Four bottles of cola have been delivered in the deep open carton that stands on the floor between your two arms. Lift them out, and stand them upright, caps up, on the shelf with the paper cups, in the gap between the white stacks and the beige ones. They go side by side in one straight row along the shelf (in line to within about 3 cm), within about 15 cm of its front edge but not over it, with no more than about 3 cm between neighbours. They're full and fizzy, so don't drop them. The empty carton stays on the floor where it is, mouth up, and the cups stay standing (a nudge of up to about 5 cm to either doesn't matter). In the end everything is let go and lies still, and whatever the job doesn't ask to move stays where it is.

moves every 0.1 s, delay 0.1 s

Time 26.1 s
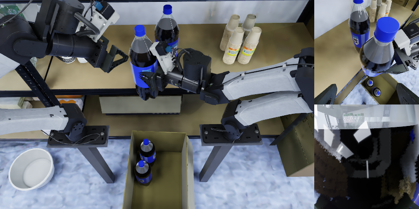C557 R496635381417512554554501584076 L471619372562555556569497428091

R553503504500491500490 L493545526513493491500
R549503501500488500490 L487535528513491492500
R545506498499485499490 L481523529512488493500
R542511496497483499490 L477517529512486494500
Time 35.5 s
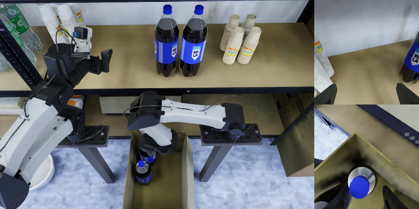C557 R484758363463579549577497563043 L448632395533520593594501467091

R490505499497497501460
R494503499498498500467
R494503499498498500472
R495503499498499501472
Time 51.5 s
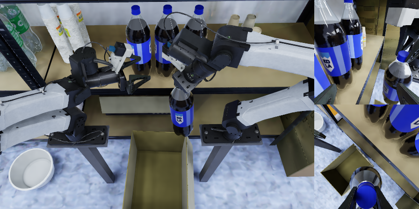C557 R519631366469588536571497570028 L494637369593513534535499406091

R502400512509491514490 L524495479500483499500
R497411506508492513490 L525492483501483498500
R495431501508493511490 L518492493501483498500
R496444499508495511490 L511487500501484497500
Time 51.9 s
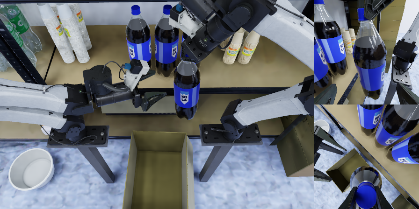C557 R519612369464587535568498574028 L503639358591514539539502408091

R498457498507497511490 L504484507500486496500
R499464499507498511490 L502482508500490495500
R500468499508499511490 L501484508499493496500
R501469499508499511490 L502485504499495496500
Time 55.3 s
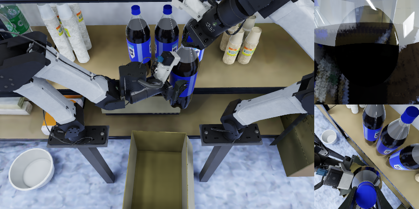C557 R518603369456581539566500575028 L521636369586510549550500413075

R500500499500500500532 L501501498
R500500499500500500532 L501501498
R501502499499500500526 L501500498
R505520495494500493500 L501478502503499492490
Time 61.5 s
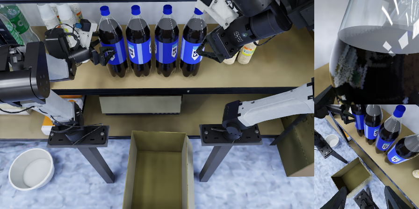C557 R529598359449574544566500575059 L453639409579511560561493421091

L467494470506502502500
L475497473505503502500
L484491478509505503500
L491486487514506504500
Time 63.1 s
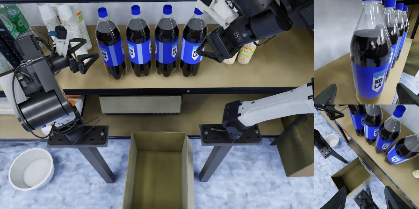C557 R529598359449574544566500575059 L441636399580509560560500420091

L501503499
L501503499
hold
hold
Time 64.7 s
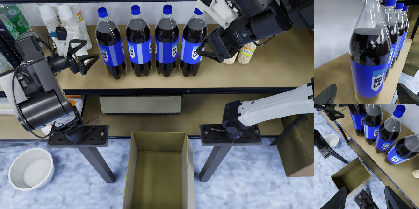C557 R529598359449574544566500575059 L441637398580509559560498420091

hold
hold
hold
hold
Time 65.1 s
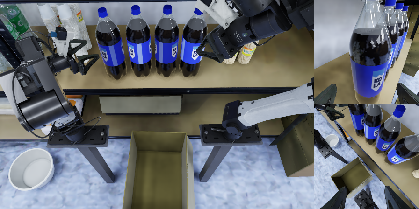C557 R529598359449574544566500575059 L441637398580509559560498420091

done
